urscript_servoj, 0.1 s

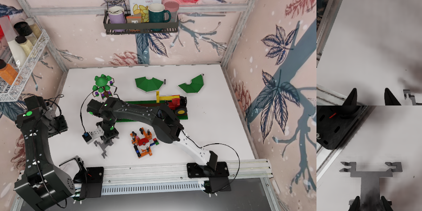R joints 66 140 127 -67 -24 -59, 146 198 89, -31 33 -89, 79 61 -4, 27. L joints 27 55 51 -66 1 2, 180 390 162, 30 14 -94, 41 -91 0, 37. Camera -193 -48 893, 55 -3 -83, -4 -100 0
servoj([1.1589, 2.4355, 2.2193, -1.1612, -0.4138, -1.0265]) # right
rq_move(182) # right
servoj([0.4635, 0.9647, 0.8887, -1.1506, 0.0172, 0.0379]) # left
rq_move(157) # left

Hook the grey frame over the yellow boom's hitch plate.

servoj([1.1633, 2.1031, 2.0171, -1.0969, -0.3456, -0.7726]) # right
rq_move(211) # right
rq_move(156) # left
